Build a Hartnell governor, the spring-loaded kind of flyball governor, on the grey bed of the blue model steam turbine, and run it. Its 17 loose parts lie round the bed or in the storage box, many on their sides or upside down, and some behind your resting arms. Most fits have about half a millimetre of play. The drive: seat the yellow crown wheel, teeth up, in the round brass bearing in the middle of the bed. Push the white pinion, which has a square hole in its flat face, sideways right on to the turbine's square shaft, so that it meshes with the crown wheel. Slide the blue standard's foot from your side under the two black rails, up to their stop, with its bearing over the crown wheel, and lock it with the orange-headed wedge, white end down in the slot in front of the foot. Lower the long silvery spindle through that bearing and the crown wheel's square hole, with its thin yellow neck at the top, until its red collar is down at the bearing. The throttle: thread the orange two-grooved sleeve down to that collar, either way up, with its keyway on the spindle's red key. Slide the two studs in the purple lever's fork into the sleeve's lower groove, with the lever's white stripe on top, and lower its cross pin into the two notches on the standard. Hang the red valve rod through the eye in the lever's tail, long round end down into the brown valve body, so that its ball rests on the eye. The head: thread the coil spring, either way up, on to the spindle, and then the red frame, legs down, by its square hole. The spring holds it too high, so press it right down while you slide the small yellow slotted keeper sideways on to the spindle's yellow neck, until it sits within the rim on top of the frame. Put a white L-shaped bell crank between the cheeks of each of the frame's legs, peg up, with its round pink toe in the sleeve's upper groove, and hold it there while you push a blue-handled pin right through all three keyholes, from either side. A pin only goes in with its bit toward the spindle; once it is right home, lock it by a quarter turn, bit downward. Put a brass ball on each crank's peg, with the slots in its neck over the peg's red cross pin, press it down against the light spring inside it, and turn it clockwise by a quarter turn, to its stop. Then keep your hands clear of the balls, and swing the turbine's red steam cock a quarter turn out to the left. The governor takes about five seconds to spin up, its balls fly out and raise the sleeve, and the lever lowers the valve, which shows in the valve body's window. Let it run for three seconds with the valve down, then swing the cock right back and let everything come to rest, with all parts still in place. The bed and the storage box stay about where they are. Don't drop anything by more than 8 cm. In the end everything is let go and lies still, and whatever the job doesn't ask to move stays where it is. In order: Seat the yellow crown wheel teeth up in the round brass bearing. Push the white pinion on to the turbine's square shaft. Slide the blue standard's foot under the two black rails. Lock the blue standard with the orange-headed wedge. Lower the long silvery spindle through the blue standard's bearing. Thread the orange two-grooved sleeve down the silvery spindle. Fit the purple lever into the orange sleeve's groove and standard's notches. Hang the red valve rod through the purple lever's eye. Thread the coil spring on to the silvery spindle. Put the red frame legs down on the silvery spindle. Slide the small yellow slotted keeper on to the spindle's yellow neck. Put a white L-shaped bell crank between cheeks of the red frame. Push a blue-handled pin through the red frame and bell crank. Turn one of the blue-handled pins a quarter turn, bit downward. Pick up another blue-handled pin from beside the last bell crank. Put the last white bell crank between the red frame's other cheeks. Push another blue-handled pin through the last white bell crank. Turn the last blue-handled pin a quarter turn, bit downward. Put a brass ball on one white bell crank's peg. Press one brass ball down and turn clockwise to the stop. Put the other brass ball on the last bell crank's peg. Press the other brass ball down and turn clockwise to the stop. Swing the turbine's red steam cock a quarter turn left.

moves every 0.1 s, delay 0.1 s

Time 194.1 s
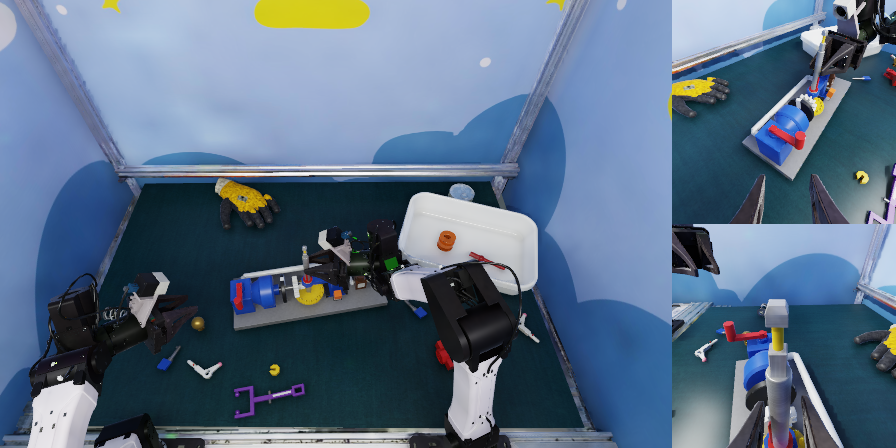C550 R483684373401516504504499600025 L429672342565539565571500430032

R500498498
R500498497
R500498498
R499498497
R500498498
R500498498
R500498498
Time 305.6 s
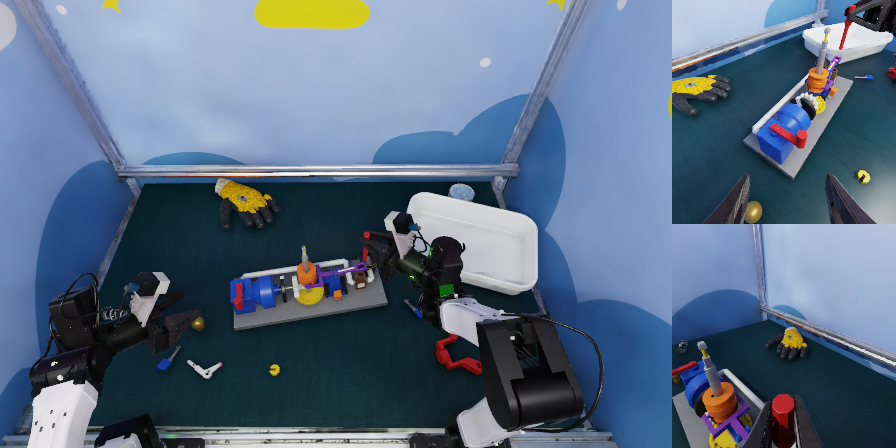C550 R516667381419503559559503581013 L428672342564540566572499430055

R497506497503498501490
R497505497502498501490
R497505497
R497505497
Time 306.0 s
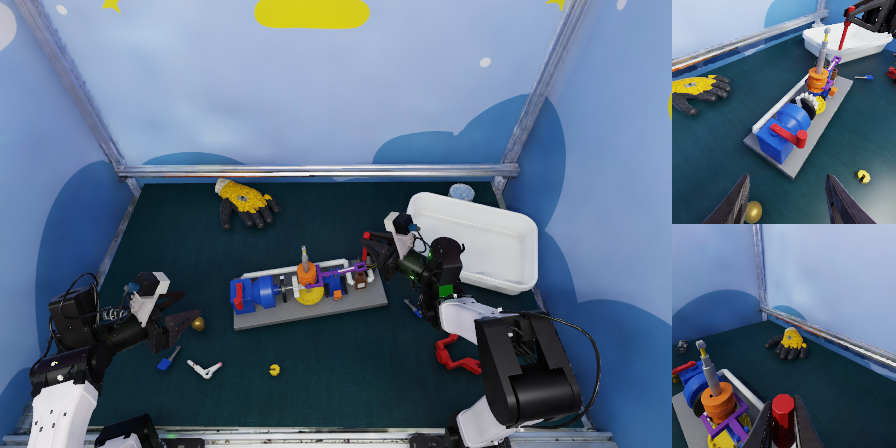C550 R515667381419502559559503581013 L428672342564540566572499430055

R497505497
R498504497
R499500498
R499497499503500500490
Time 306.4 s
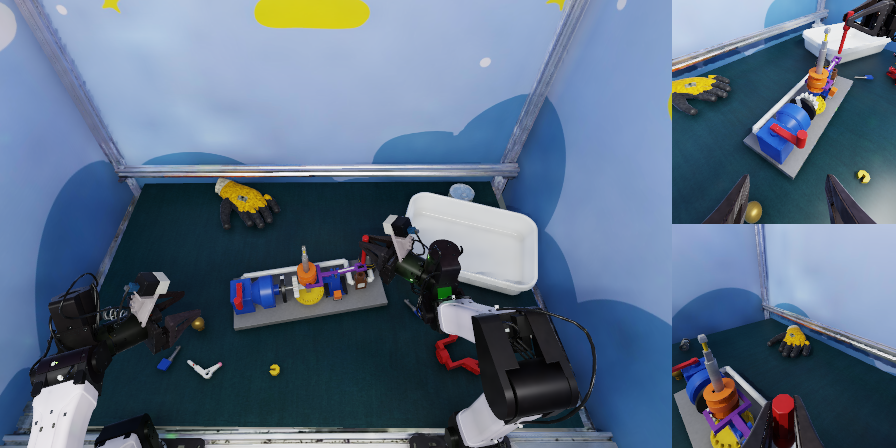C550 R515669380418502558558503581013 L428672342564540566572499430055

R500496500
hold
hold
hold
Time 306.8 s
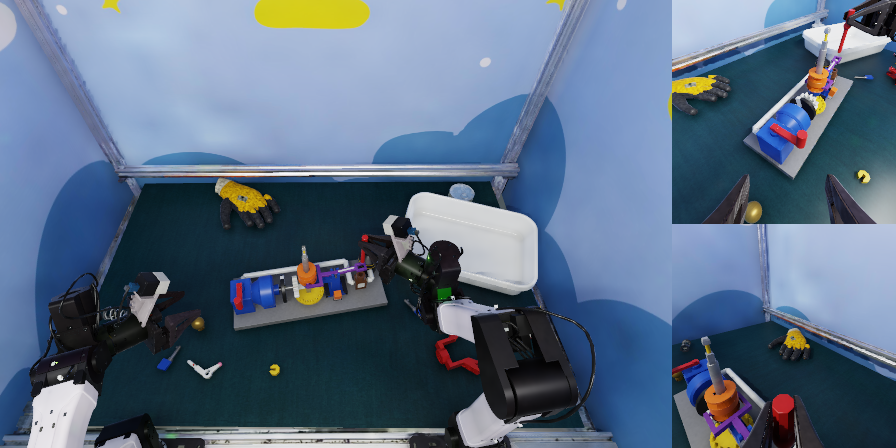C550 R515668380418501557557502582013 L428672342564540566572499430055

hold
R500501501501500500490
R498502501
R498505501
R499509501
R499508501
R499507501
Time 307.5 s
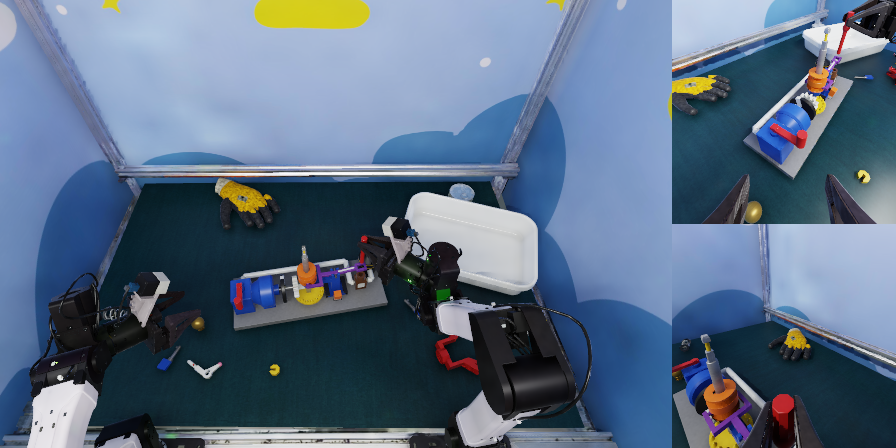C550 R514670380418501557557502582013 L428672342564540566572499430055

R500505501
R499505501
R499505500
R500504500
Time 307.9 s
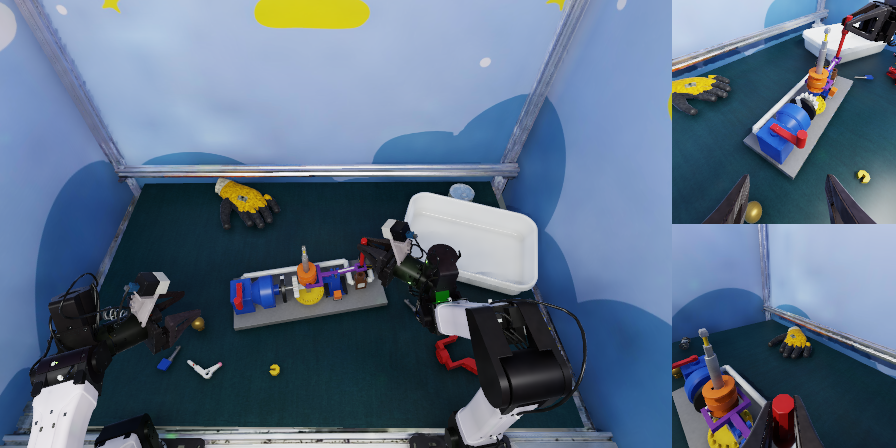C550 R514672380418500557557501582013 L428672342564540566572499430055

R500504500
R499504501
R499504501501500500490
R500506501
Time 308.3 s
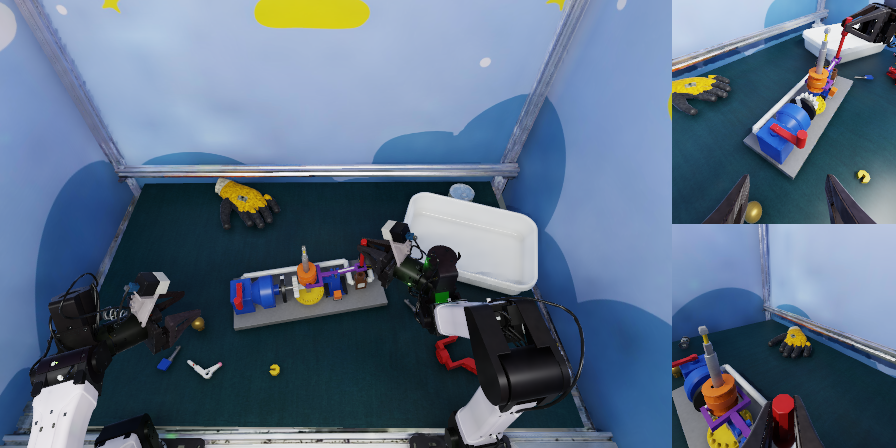C550 R514672380418500557557501582013 L428672342564540566572499430055

R500508500
R500509500
R500509501
R500508501
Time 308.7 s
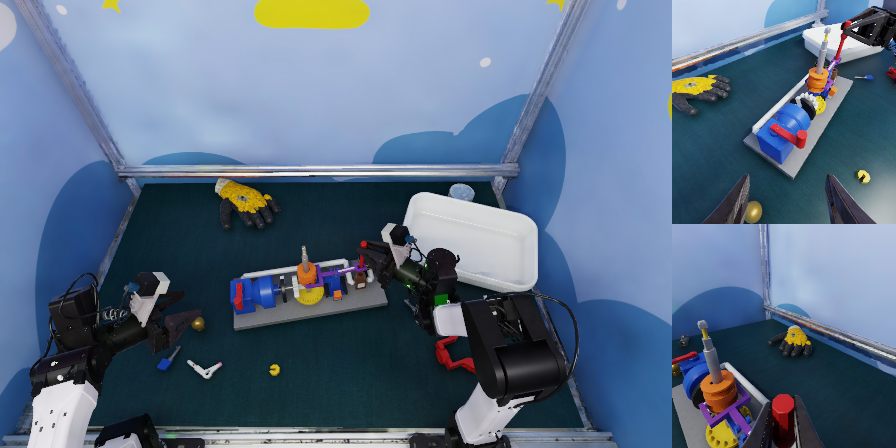C550 R514674380418500557557501582013 L428672342564540566572499430055

R500508501
R500508501
R500509501
R500510501
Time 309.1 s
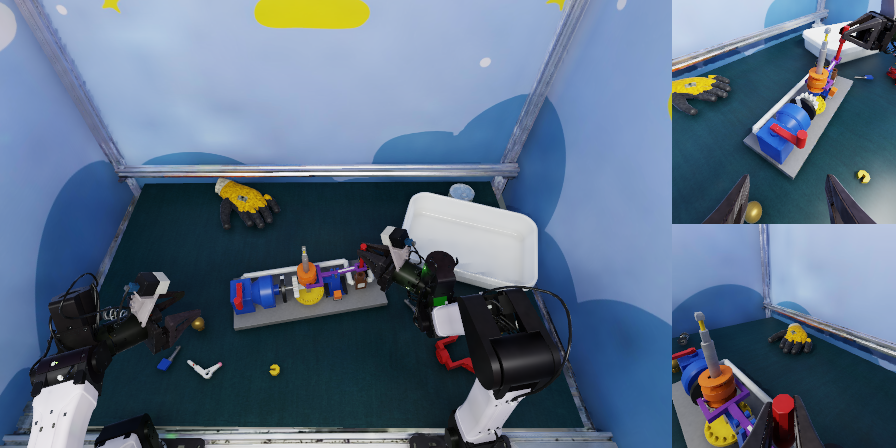C550 R514677380418500557557501582013 L428672342564540566572499430055

R500509501499500500490
R500507500
R500506500
R500507500499500500490
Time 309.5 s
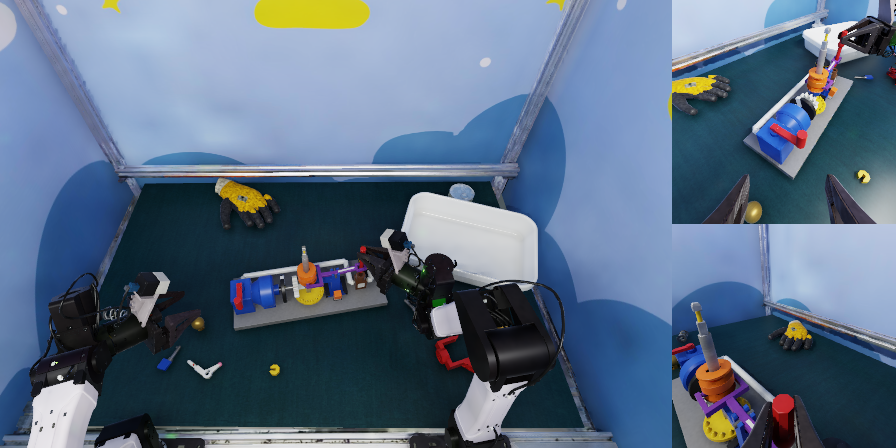C550 R514679380418500557557501582013 L428672342564540566572499430055

R500506501
R500504501
R500503501
R500502501
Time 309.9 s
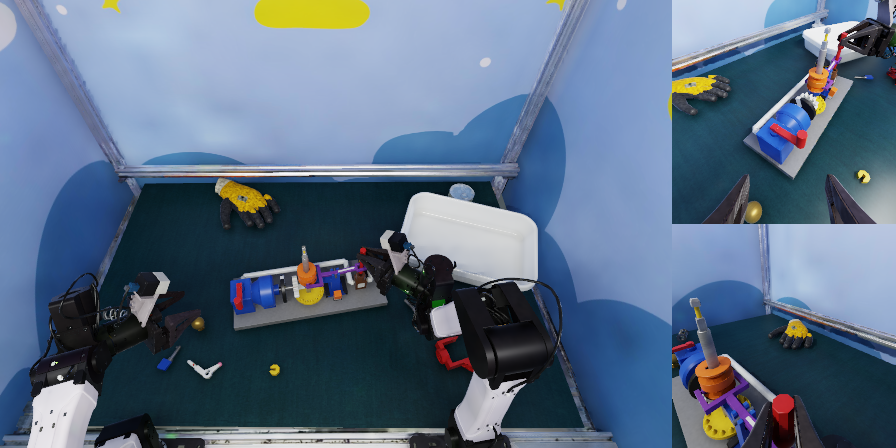C550 R514680380418501557557502582013 L428672342564540566572499430055

R500502501
hold
hold
hold
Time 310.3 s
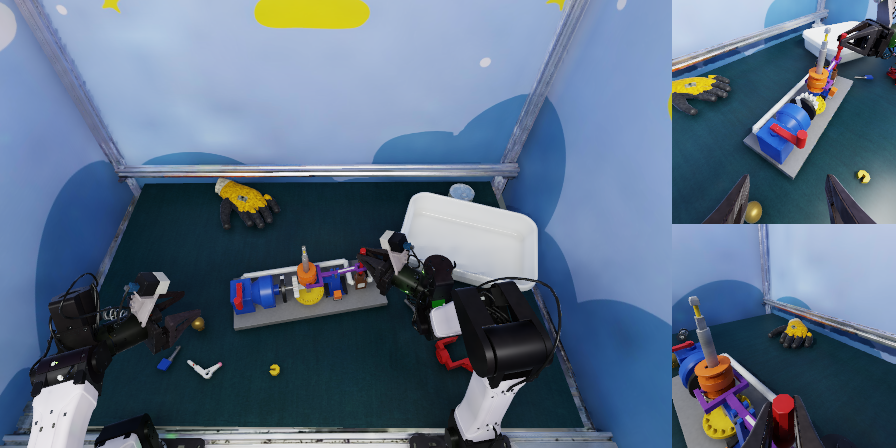C550 R514681380418501557557502582013 L428672342564540566572499430055

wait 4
R500500500501500500490
hold
R500501499
R500502499
R500503499
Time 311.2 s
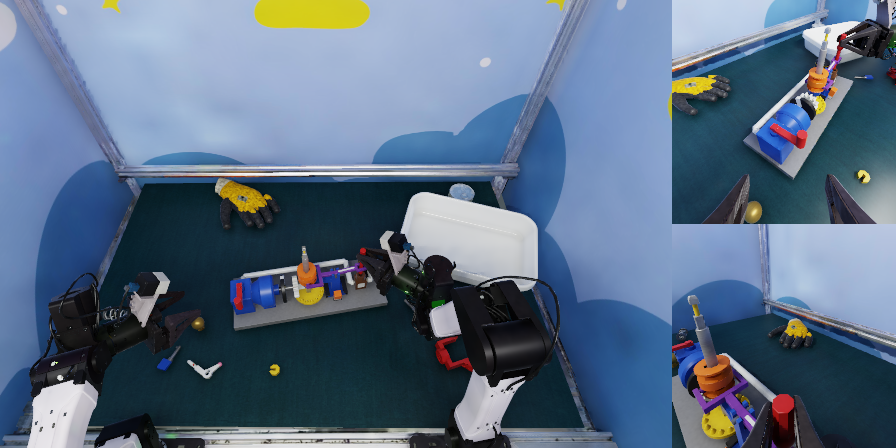C550 R514681380418501557557502582013 L428672342564540566572499430055

R500504499501500500490
R500504499502500500490
R500506499
R500507499
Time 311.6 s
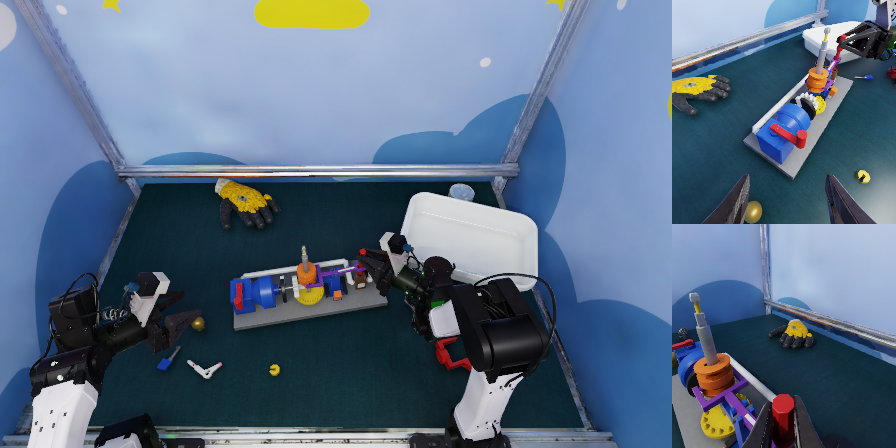C550 R514682380418500557557501582013 L428672342564540566572499430055

R500509499
R500500500500500500490
R500500500500500500490
hold
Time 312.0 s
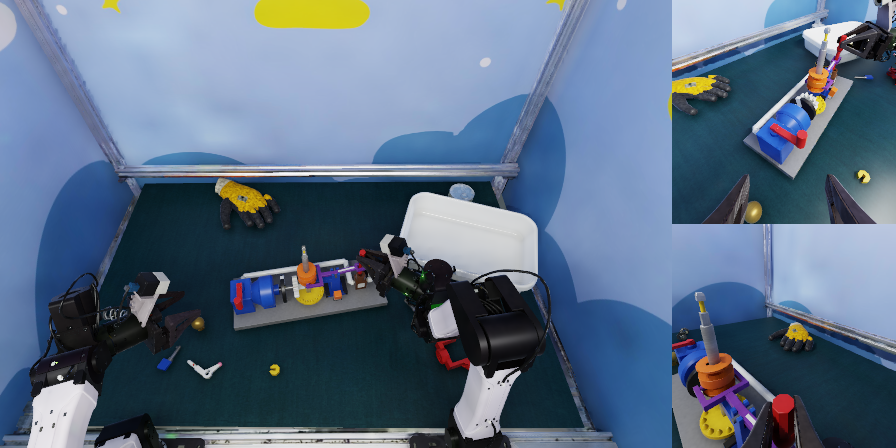C550 R514682380417497556556498583013 L428672342564540566572499430055

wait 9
R501500500
R501499499499502500490
R502499499498502499490
R504500499497502499490
R503500499
R503499499
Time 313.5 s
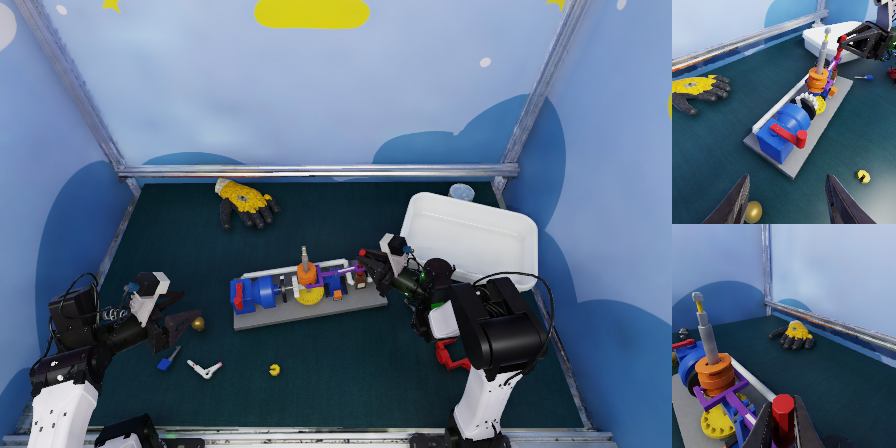C550 R514682380417499556556500583013 L428672342564540566572499430055

R503499499
R503498499
R503498499
R502498499
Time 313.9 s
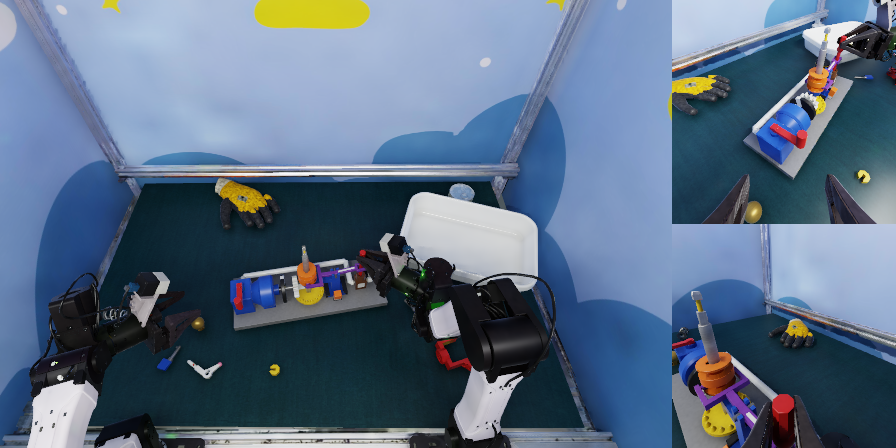C550 R514682380418500557557501582013 L428672342564540566572499430055

R501496499
R501497499
R501498500
hold
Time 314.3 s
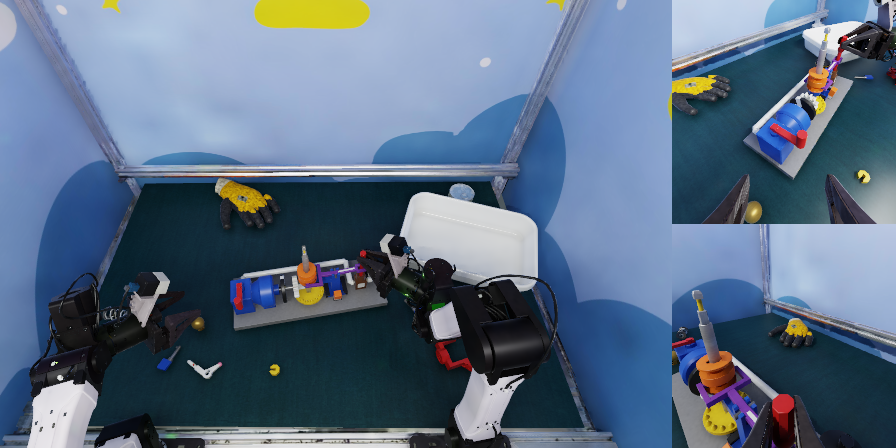C550 R514682379418500557557501582013 L428672342564540566572499430055

hold
hold
hold
hold
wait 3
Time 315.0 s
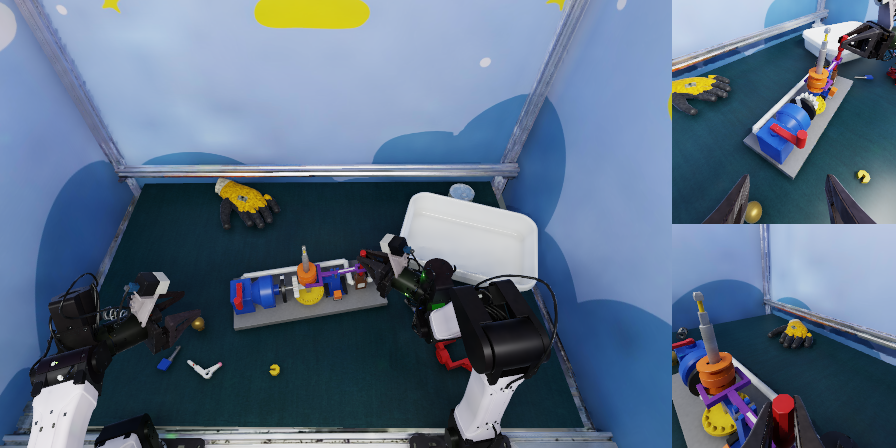C550 R514682379418500557557500582013 L428672342564540566572499430055

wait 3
R500502500
R500503500
R500504501499500501490
R500505501498500500490
R500508501497500500490
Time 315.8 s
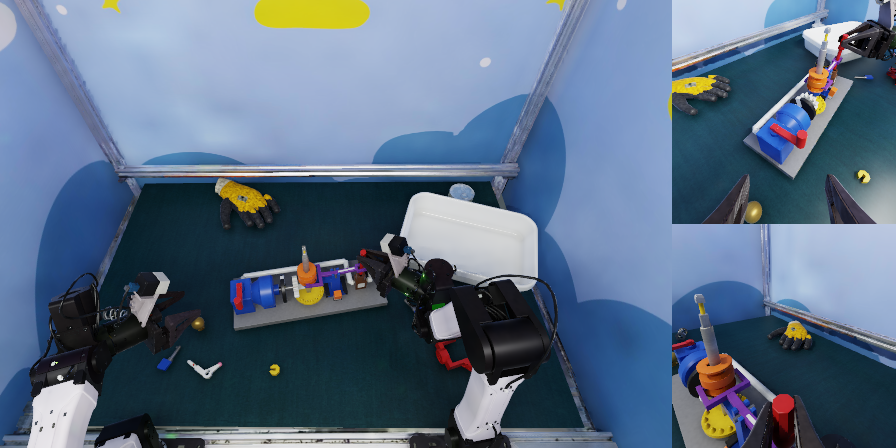C550 R514681379418499557557499582013 L428672342564540566572499430055

R500509502496500500490
R500510502496500500490
R500512502496500500490
R500512502497500500490
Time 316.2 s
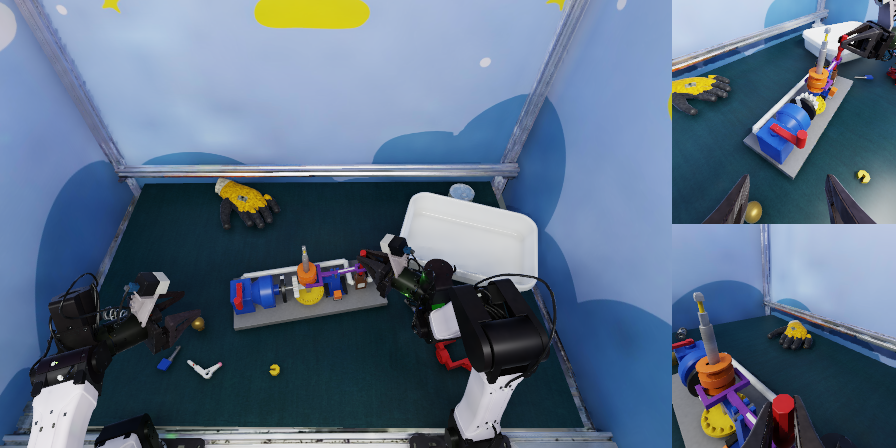C550 R514682379418499557557500582013 L428672342564540566572499430055

R500512501
R500511501
R500511501
R500510501
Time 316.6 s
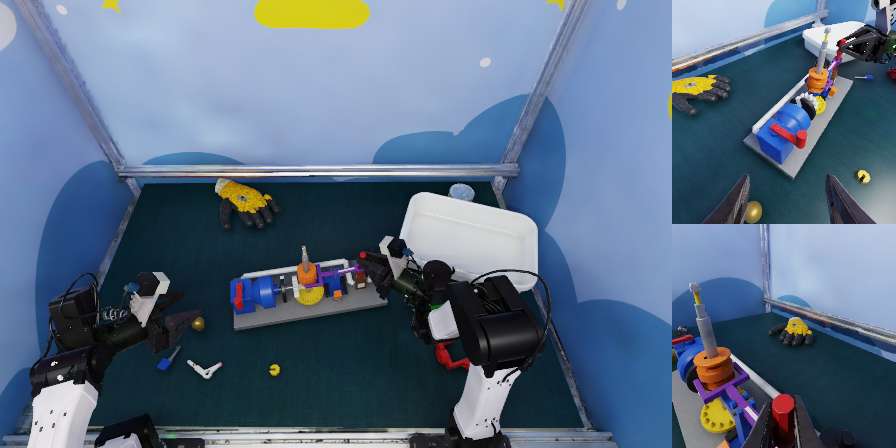C550 R514684379418500557557501582013 L428672342564540566572499430055

R500510501
R500508501
R500508501
R500507501
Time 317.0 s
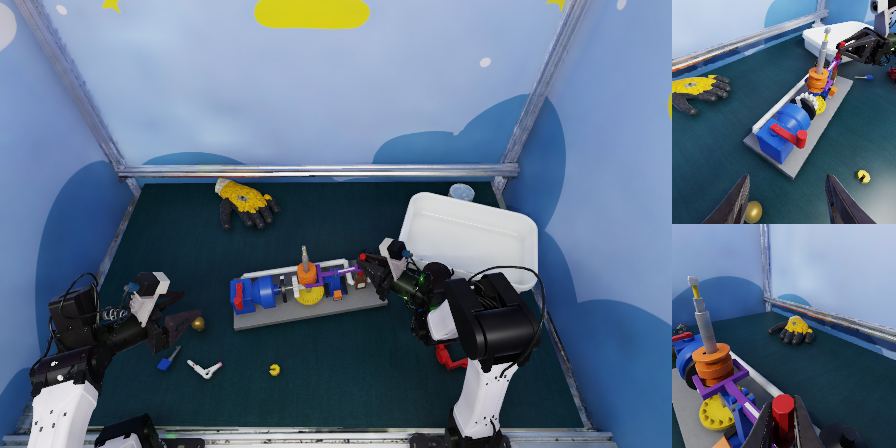C550 R514686379418500557557500582013 L428672342564540566572499430055

R501506501
R501506501
R501505501
R500505501
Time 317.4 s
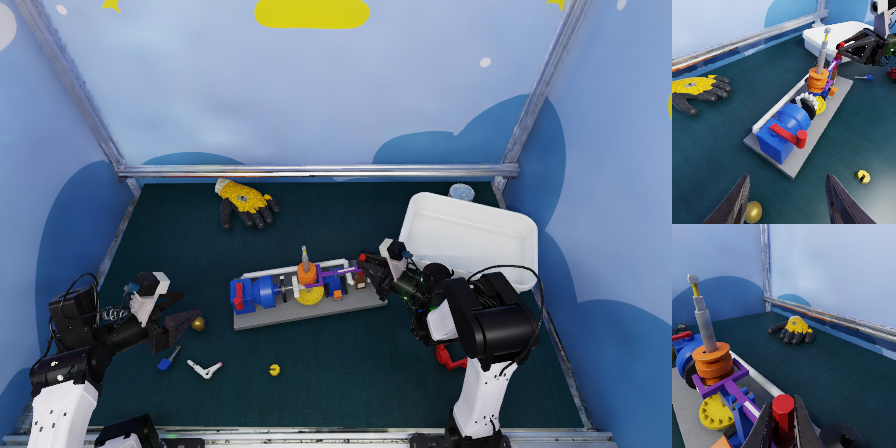C550 R514686379418500557557500582013 L428672342564540566572499430055

R500505501
R500503501
R501502501
hold
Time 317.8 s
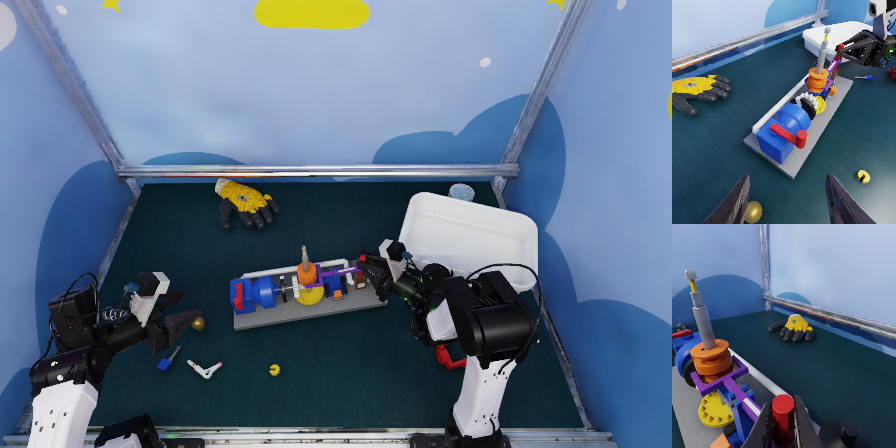C550 R514687380418500557557501582013 L428672342564540566572499430055

hold
R500500501499500500514
R500500500499500500512
R500500500499500500510
hold
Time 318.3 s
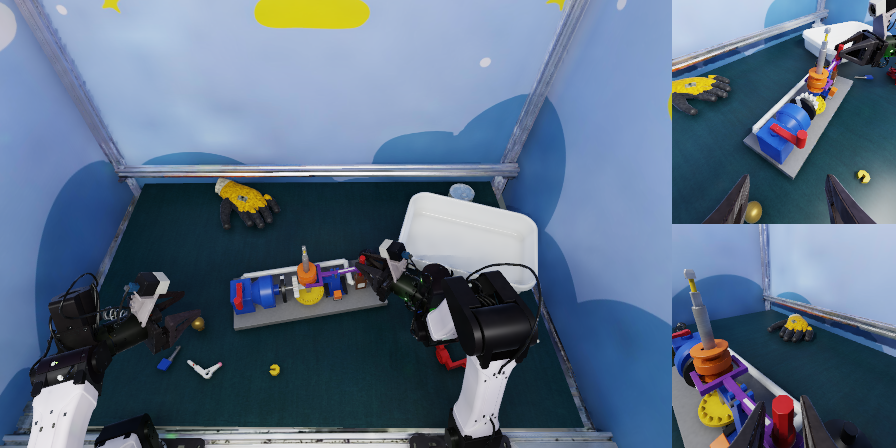C550 R514687380418500557557501582024 L428672342564540566572499430055

hold
hold
hold
hold
hold
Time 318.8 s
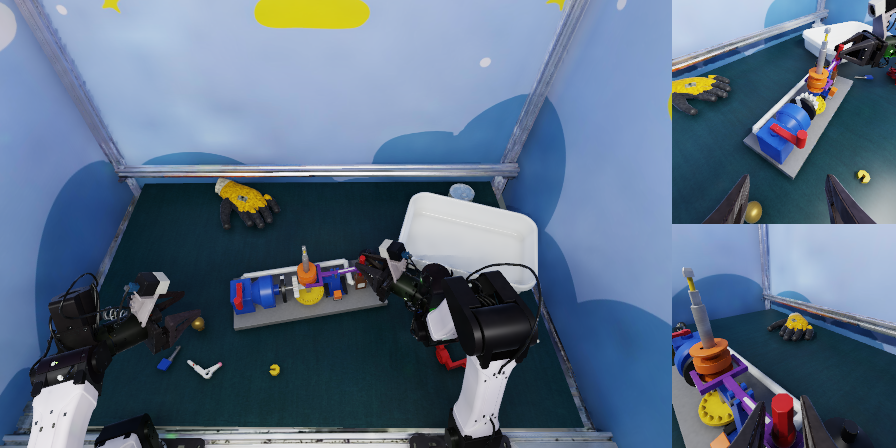C550 R514688380418501557557502582024 L428672342564540566572499430055

hold
R500498500
R500497500
R500497500
R500498500
R500498500
R500498500
R500498500
R500498500
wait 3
R507498492501499500500 L492505506499499507500
R515497484502497500500 L485510512498498515500
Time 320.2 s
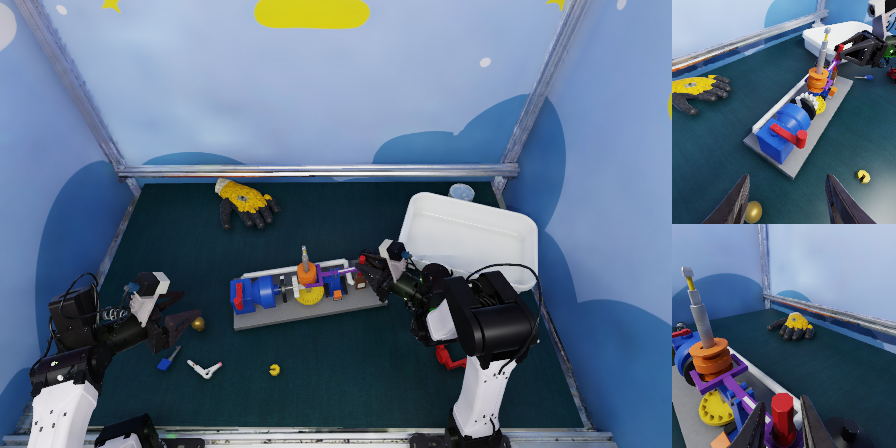C550 R514688380418501557557502582024 L428672342564540566572500430055

R523498478502497500500 L478513517498498521500
R525499475502497500500 L474516518497498525500
R529496481499500496500 L475516514497499525500
R534492489497503493500 L476515511497499525500
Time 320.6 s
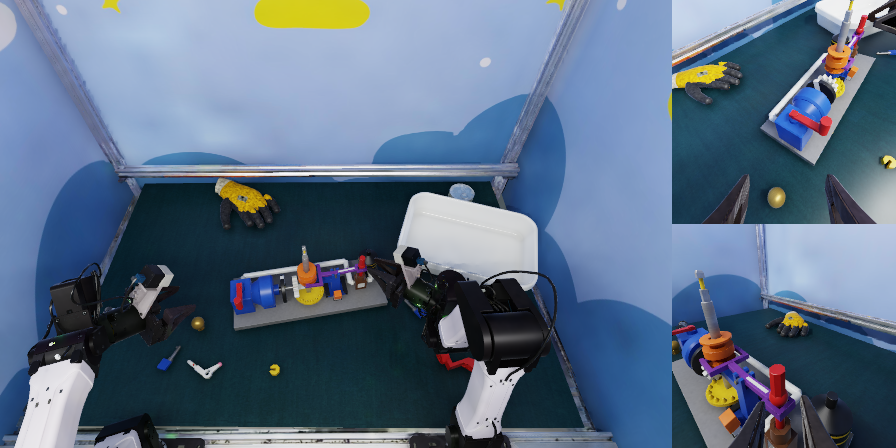C550 R523687375419501559559502581024 L423676347555552565572509432055

R533492495495504491500 L480513508497500522500
R532499489490504489500 L481512507497502521500
R529506483485503488500 L480514507495502521500
R525506482485502490500 L481512506495502519500
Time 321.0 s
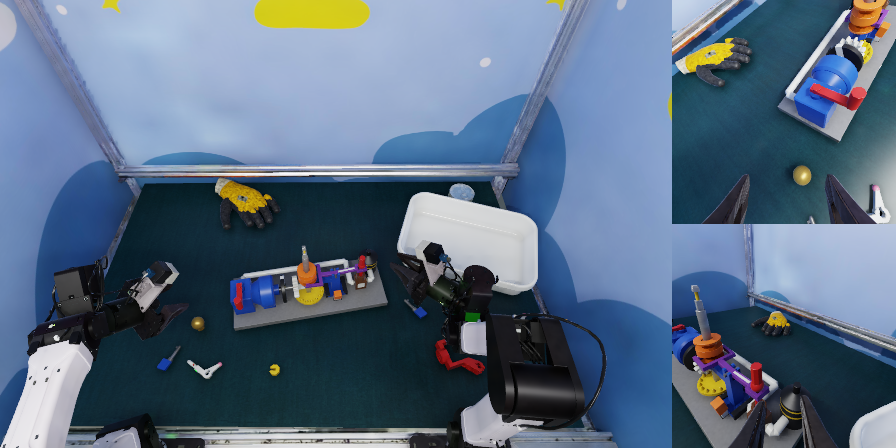C550 R535678374425506565565495576024 L417680350543565563569521431055

R519506474484501491500 L481512505495503519500
R515510466482501492500 L480512504495504520500
R512510464482500494500 L482511504495504518500
R507507460484499495500 L482511503494505518500
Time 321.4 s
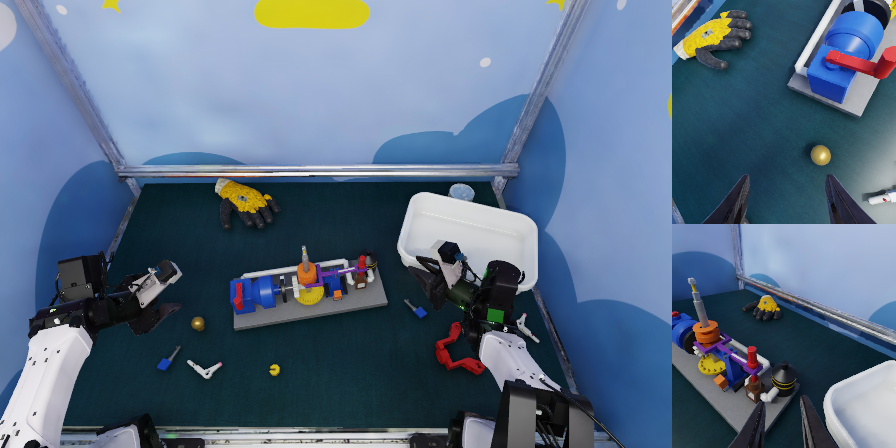C550 R543673367430518569569493572024 L412684352533574558563529428055

R504507456484498496500 L482511503493505519500
R501509457485498497500 L483510502493505518500
R497506454486497498500 L482510501492506518500
R493505452487497499500 L480510500492506518500
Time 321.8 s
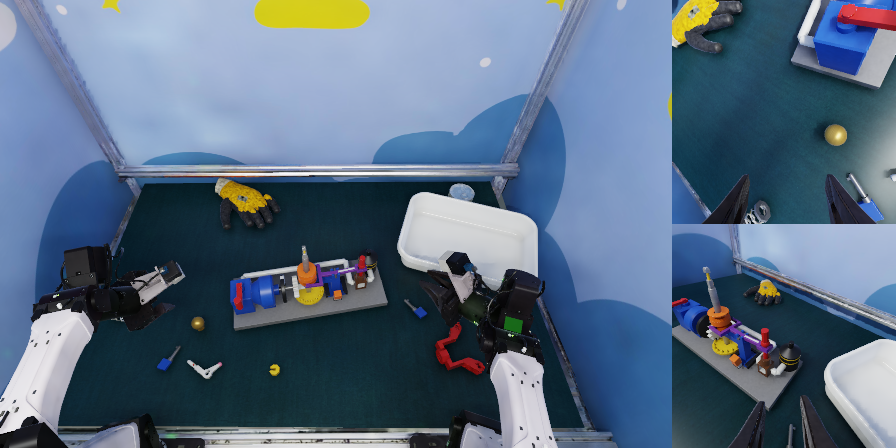C550 R547671356435529570571493570024 L407687353523582553554534423055

R492505454488497500500 L482510500492506516500
R491505467490496501500 L481511499490508518500
R492507480491496503500 L479512499489509520500
R494507490493496504500 L476512499488511521500
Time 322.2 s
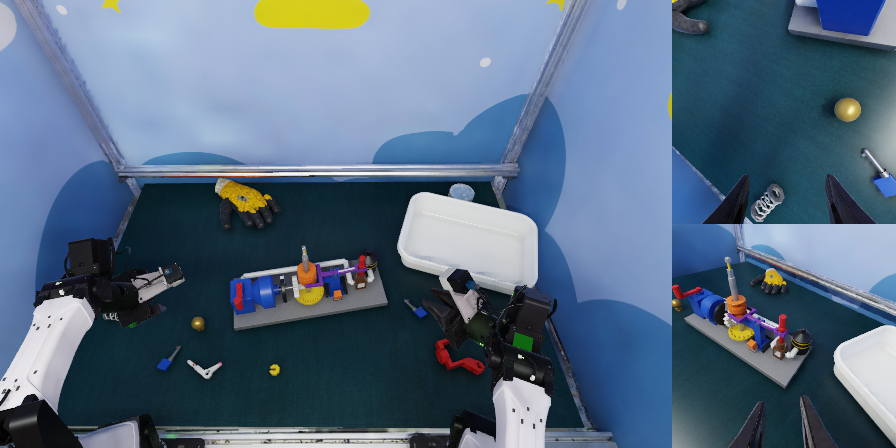C550 R547670345437535569572493569024 L402690354513588545544536418055

R495505494495497503500 L475513498487511522500
R496502496497497503500 L475512497485512522500
R496501497497497503500 L475512496485513522500
R496500498498497503500 L475511495484513521500
